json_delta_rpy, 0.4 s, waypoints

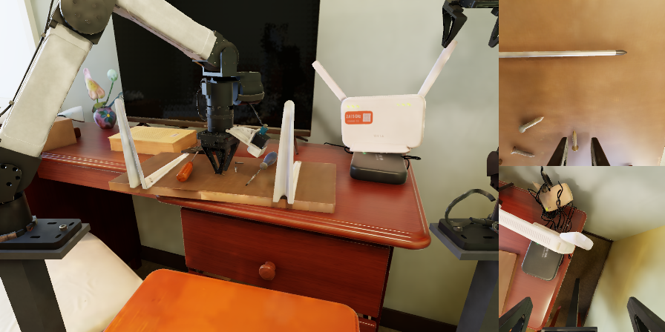R 278 -447 310, 45 0 -89, -1 -100 0, 95. L 244 84 42, -1 2 -100, -92 40 2, 23. Camera -408 1 289, 94 2 -35, 2 -100 -1

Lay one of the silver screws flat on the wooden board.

{"left": {"position": {"x": 1.0, "y": 0.6, "z": -11.0}, "rotation": {"roll": -0.8, "pitch": -0.6, "yaw": 0.1}}}
